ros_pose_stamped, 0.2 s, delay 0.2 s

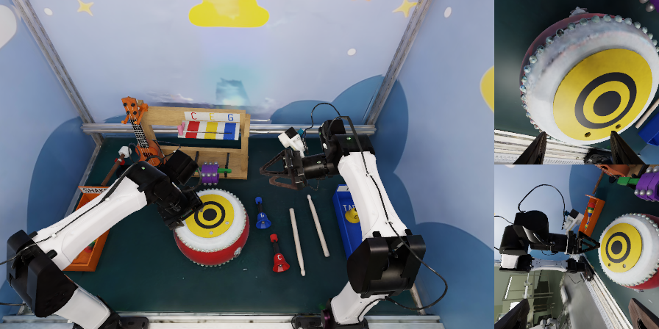R 298 -125 331, 1 94 -34, 32 -32 -89, 95. L 263 93 184, 16 -22 -96, 55 -79 27, 62. Camera -130 -60 893, 64 -1 -77, 0 -100 1
right_pose: {position: {x: 0.2977, y: -0.1245, z: 0.3309}, orientation: {x: -0.807, y: -0.131, z: -0.098, w: 0.568}}
right_gripper: {position: 0.0951}
left_pose: {position: {x: 0.2631, y: 0.0934, z: 0.1843}, orientation: {x: 0.946, y: 0.295, z: 0.043, w: 0.129}}
left_gripper: {position: 0.0616}

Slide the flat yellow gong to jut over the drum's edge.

right_pose: {position: {x: 0.2978, y: -0.1245, z: 0.3310}, orientation: {x: -0.807, y: -0.131, z: -0.098, w: 0.568}}
right_gripper: {position: 0.0954}
left_pose: {position: {x: 0.2633, y: 0.0895, z: 0.1871}, orientation: {x: 0.945, y: 0.305, z: 0.034, w: 0.116}}
left_gripper: {position: 0.0602}
